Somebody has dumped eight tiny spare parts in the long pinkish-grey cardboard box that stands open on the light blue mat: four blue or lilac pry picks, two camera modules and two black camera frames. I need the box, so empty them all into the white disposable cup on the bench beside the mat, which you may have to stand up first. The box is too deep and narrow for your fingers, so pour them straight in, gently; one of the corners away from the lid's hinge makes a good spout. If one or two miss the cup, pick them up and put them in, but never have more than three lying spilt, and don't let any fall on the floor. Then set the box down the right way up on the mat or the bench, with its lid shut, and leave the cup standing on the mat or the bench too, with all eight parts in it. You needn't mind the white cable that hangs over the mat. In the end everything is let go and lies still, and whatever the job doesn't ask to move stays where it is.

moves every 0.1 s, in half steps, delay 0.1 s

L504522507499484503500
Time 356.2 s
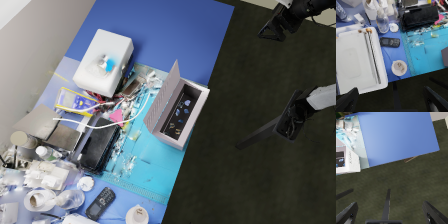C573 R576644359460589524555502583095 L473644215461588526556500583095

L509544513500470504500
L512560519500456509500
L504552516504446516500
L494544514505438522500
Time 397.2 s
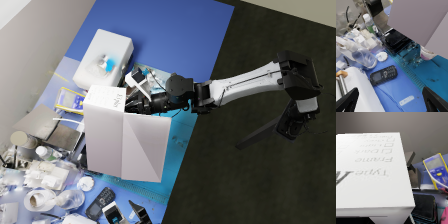C573 R466661298402505481488563577022 L466674231446560559582521554094

R509474500499504521490
R509476500499504521490
R509480500499504521490
R509480500499504521490
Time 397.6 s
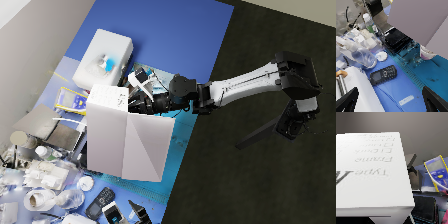C573 R467661298402500481485562577022 L466674231446560559582521554094

R510480502499504521490
R510482502499504521490
R510480502499504521490
R510480502499504521490
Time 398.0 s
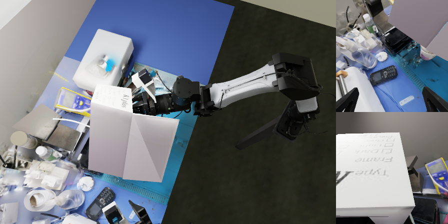C573 R468662298402495481482561577022 L466674231446560559582521554094

R510480502498504519490
R512480501498504519490
R512482501498504519490
R512482501498504519490
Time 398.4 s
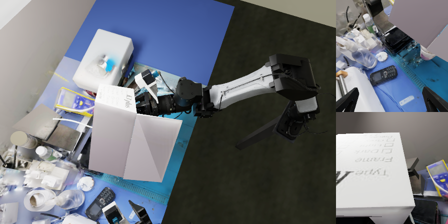C573 R469662298402491481479560577022 L466674231446560559582521554094

R512484501498504519490
R513484503498504519490
R513484503498504519490
R513484503498506519490
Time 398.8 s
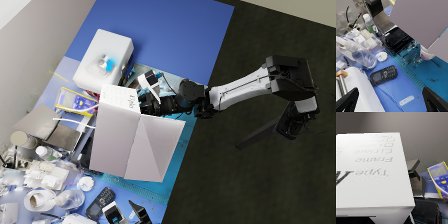C573 R470662298403486481477559577022 L466674231446560559582521554094

R513484503498506519490
R513484503498506519490
R513486503498506519490
R513486504498506519490
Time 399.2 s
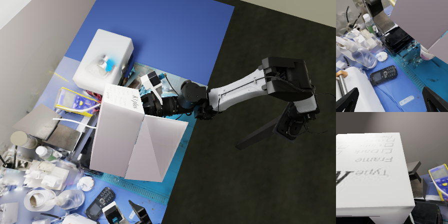C573 R471663298404482481474558577022 L466674231446560559582521554094

R515488503498506519490
R515488503497506517490
R515488503497506517490
R513488504497506517490
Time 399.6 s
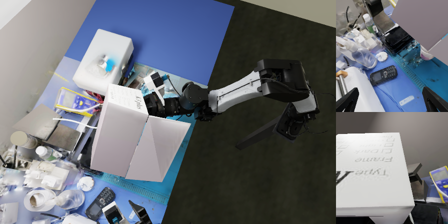C573 R473663298404477481471556578022 L466674231446560559582521554094

R513488504497506517490
R515490503498506519490
R516492505498506519490
R518494504497506520490
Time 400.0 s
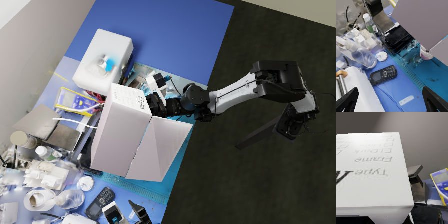C573 R474663298406472481468554578022 L466674231446560559582521554094

R521496505498506521490
R518492504496506518490
R513488504496506513490
R511484503497506511490
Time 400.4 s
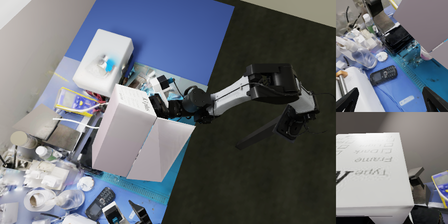C573 R475665298408467481466552578022 L466674231446560559582521554094

R509484504496506509490
R507488505496506506490
R507490505496506506490
R505492504496506505490
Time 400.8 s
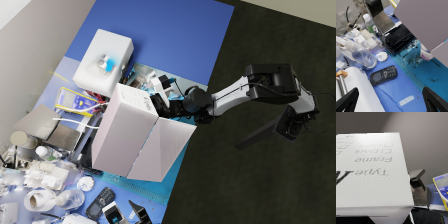C573 R476664298408465481464552578022 L466674231446560559582521554094

R506492504497506504490
R505494504497506504490
R505494504497506504490
R505494504497506504490
R505494504497506504490
R505494504496506505490
R505494506497506504490
R503496505
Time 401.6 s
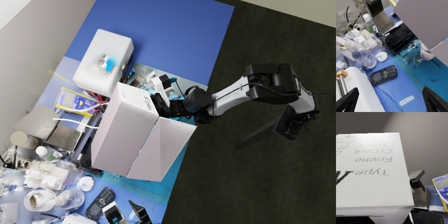C573 R476663299408464483465551578022 L466674231446560559582521554094

R504498503
hold
hold
hold
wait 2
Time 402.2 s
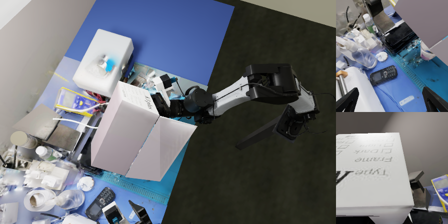C573 R476663299408463484466552578022 L466674231446560559582521554094

hold
R501496497
hold
hold
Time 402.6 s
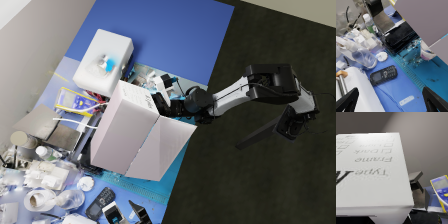C573 R476663300408463485466552579022 L466674231446560559582521554094

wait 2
R495480496500496496490
R494462492501494493490
R486448491502494486490
R483426489502492481490
R476406488502492477490
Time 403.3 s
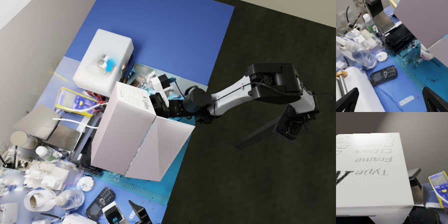C573 R475664299406469485470554579022 L466674231446560559582521554094

R469400489499492471490
R464410491498492461490
R463430494495494451490
R480460501490498445490
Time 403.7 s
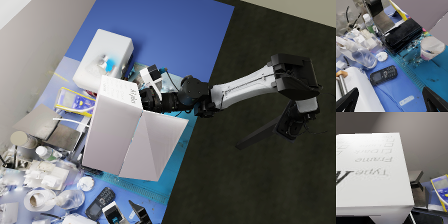C573 R470651299403481484476557579022 L466674231446560559582521554094

R498486510483502441490
R527508522477508442490
R545512531472514445490
R559504540468518451490
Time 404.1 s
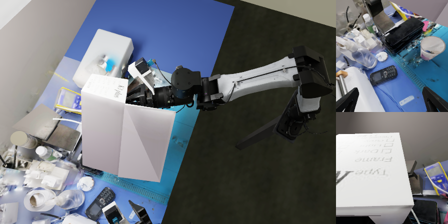C573 R469652300401507486494565575022 L466674231446560559582521554094

R567496542466520457490
R569496543465522457490
R571504547465524457490
R571516551463524454490
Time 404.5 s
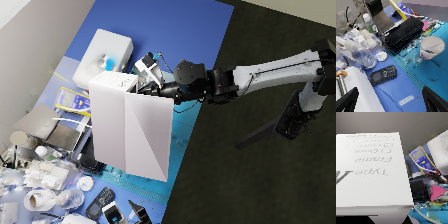C573 R477653304404527493516574566022 L466674231446560559582521554094

R573520550463526454490
R573516546464524456490
R573502541465524457490
R572490535466524461490
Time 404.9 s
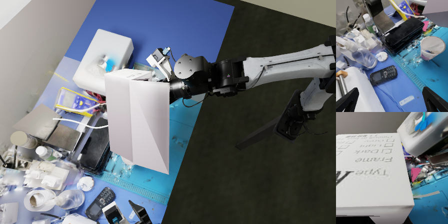C573 R486662310413550499542575551022 L466674231446560559582521554094

R573486532465524462490
R575490529465524462490
R578500525466524459490
R580508520465524457490
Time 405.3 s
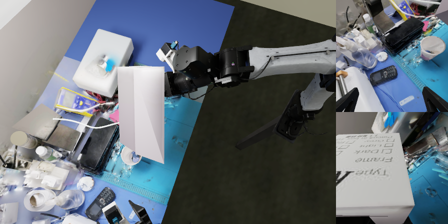C573 R494665316425566502562570535022 L466674231446560559582521554094

R582514514464522456490
R581524508463522454490
R579534505463522449490
R579546500462522448490
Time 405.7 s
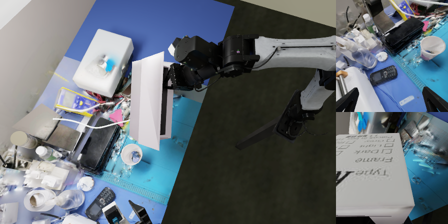C573 R503666319437578502577561518022 L466674231446560559582521554094

R577558497460522444490
R582564494461522441490
R585562490460522440490
R585556486459522442490
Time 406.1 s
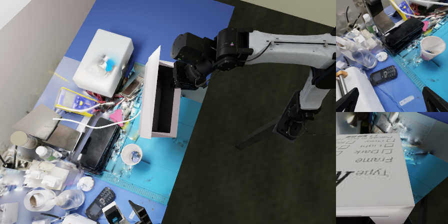C573 R510673321454589497589546501022 L466674231446560559582521554094

R587552482458522441490
R587550478458522441490
R588548475457524439490
R591548471458524441490
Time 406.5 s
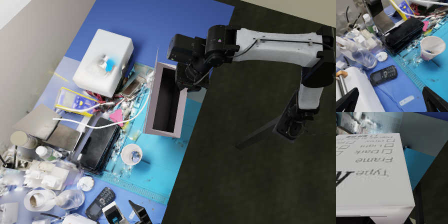C573 R516681321472595489596526486022 L466674231446560559582521554094

R593544470460524440490
R586544471463520445490
R579544471465516450490
R569544473470512459490
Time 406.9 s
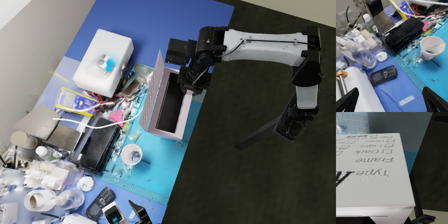C573 R522688320488597480596507474022 L466674231446560559582521554094

R567542472475508464490
R562538473476506467490
R555532476478506471490
R551528476480504474490
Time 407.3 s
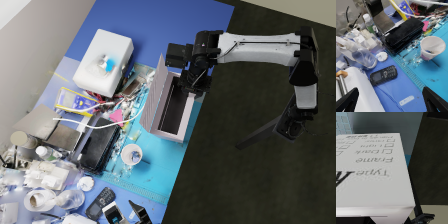C573 R524693320493597477596500472022 L466674231446560559582521554094

R552526478480504474490
R553522477480504474490
R555522476481504472490
R556522478481504472490
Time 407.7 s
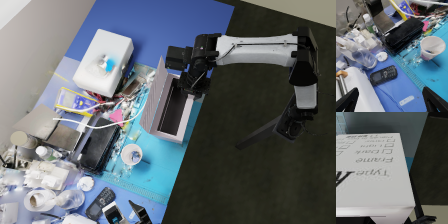C573 R524697320492597476596501471022 L466674231446560559582521554094

R558524477481504472490
R559522479481504472490
R559518479483502471490
R560514481484502470490
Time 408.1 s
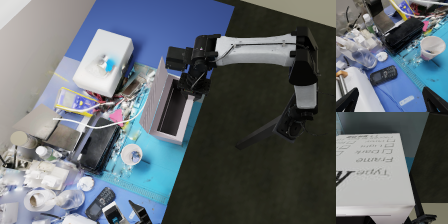C573 R524698319492596474596500471022 L466674231446560559582521554094

R560514481486502469490
R560514481486502469490
R560514481486502469490
R560514481487502471490
R560514481487502471490
R556514482487502471490
R556512482487502471490
R556512482487502471490
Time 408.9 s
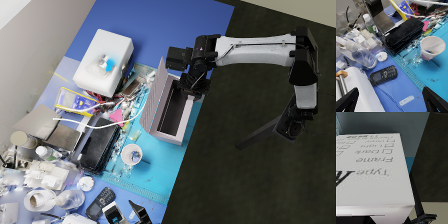C573 R524698319491596473595500470021 L466674231446560559582521554094

R556510482487502471490
R556510482487502471490
R557510484487502471490
R556512482487502471490
R556512482487502471490
R556510482487502471490
R556510482488502472490
R556512482487502471490
R556512482487502471490
R556510482488502472490
R556510482488500472490
R556510482488500472490
R557510484488502472490
R557510484487502471490
R557510484487502471535 L499490528502510499495
R556510482488500472535 L498478557504522498495
R557510484488500472528 L495474565505526497494
R557494484490502471500 L498470575507530496494
R558480486489502470500 L502470578507532496494
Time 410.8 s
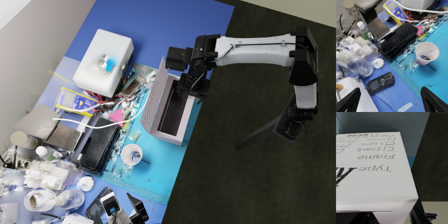C573 R523698319491596473595500470055 L464671238451559564586520547087

R558472486489502470500 L503474572506530495494
R560462485490500471500 L505474576506534495494
R564460485491500469500 L506474578505536493494
R569466485490500467500 L508478572505532493494
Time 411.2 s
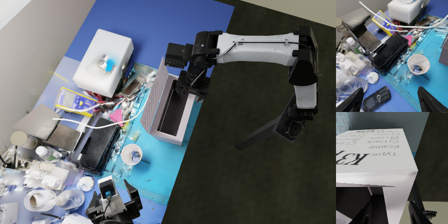C573 R522693319490596473595502470055 L463666249462558572592518535079

R566450489493500474500 L510476576505534493494
R569442494498498479500 L512478575505536493494
R567444495499498480500 L509478570505532493494
R561424500503496492500 L511480571505534493494
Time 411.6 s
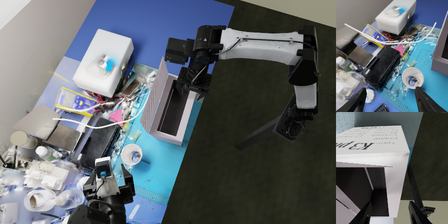C573 R522687319489596473595502470055 L462661261474556578597517520071

R557408507507496501500 L514482571504536491494
R555410510508494503500 L511482571504534491494
R552408514508494507500 L513484570504534491494
R548416516508494507500 L516486566503534489494
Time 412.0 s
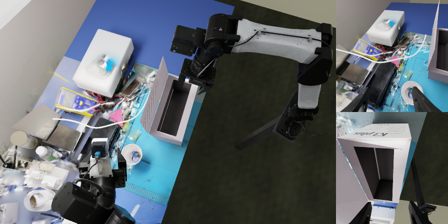C573 R521675320478595477595515472055 L461657272487555583599516506062

R548426516509496504500 L515486564503534489494
R550450510505496497500 L517496545503526489500
R551460508504496495500 L518502536501522488500
R549468508504496494500 L519504528501520488500
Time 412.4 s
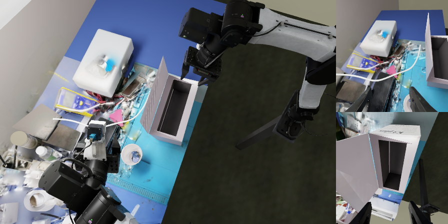C573 R521663322466592481592528474055 L461653281498553585599515493056

R547468508504496494500 L513498534502520490500
R545466508504496495500 L514502531502518490500
R547470505504496494500 L515506526500516491500
R547474505503498492500 L515508520499514489500
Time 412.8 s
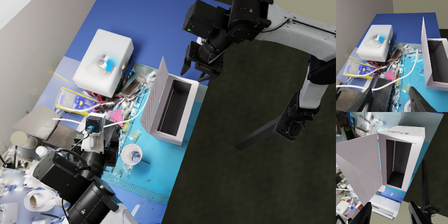C573 R520658323461591483591534476055 L461651286504552586598514487056

R545478504502498490500 L514508518500514491500
R545482504502498490500 L512506519500514491500
R547484505503498489500 L512508519500512491500
R549490504503498487500 L514510518500512491500
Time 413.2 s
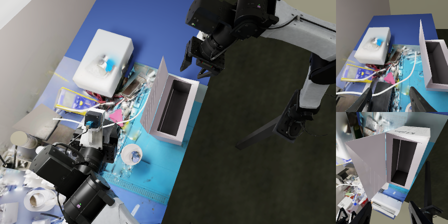C573 R520654324457589485589539477055 L461650288508551585598514483056

R548492502502498486500 L513512511499510489500
R550496501499498485500 L513514507498508492500
R549500499499498485500 L510514506498506492500
R552504500498500483500 L511514503498506492500
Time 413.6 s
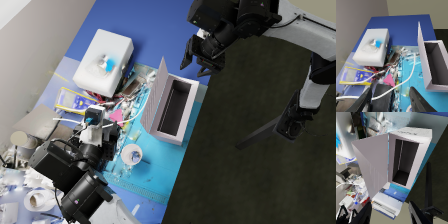C573 R519653325455588486588541478055 L462650290510551585597513481056

R551504499498500483500 L509512504500506491500
R551506499498500483500 L510512506500506491500
R551508499497500481500 L508512507501506493500
R551508499497500481500 L507512505499504494500
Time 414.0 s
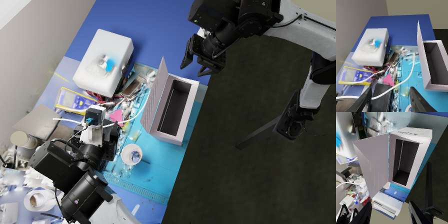C573 R520652325455588486588542478055 L462650289511551585597513480056

R548510498497500481500 L507512505499504494500
R549510499499500480500 L507512505499504494500
R549510499497498481500 L507512505499504494500
R549510499497500481500 L507512505499504494500
R548510498497498481500 L507512505499504494500
R550510497497498481500 L505510504499504494500
R550510497497498481500 L504504503
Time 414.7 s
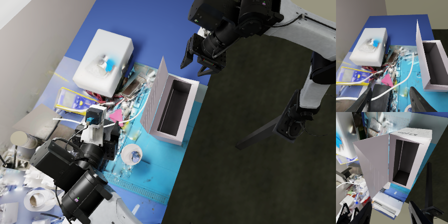C573 R520652325455588486588542478055 L462651290512552585597511479056

R550510497497498481500
R550510497497498481500 L502496499
R550510497497498481500 L502494499
R547510496497500481500 L502494499
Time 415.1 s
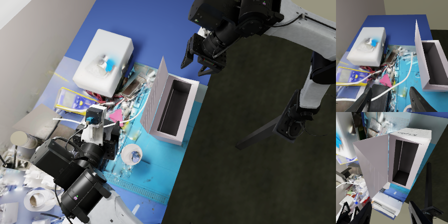C573 R520652325455588486588541478055 L463652290514552584597509478056

R542510494498500483500 L500496500
R532510493497500486500
R526512493498500487500
R524512494498500487500
